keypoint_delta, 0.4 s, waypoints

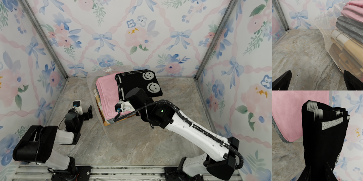R 9 548 397, -19 56 81, -14 -83 54, 21. L -354 786 488, -7 28 96, 100 2 7, 91. Camera 881, 0 78 63, 100 0 0

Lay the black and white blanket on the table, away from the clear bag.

R632516536509476519518511496 L500500500
